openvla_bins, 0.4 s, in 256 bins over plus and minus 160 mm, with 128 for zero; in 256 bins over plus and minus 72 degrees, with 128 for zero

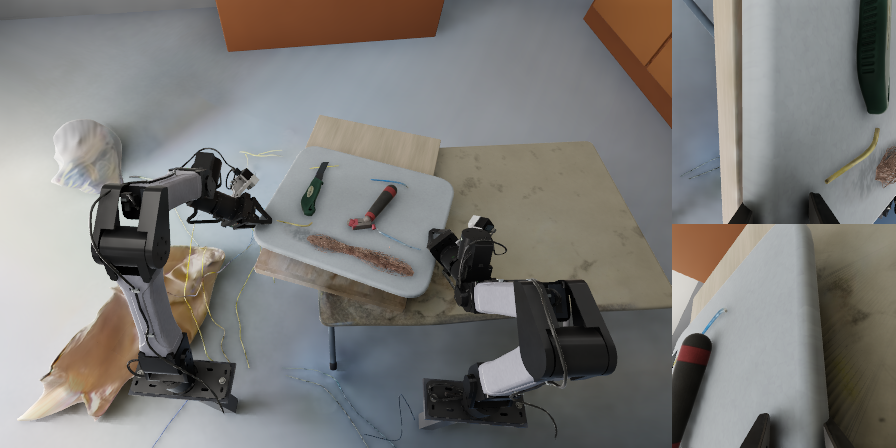R 251 32 973, -16 -45 88, 64 63 44, 29. L -184 -7 997, 72 31 62, 69 -23 -69, 30. Camera 907, 2 -52 -85

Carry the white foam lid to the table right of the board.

168 133 126 128 127 127 63 170 134 123 128 127 127 64
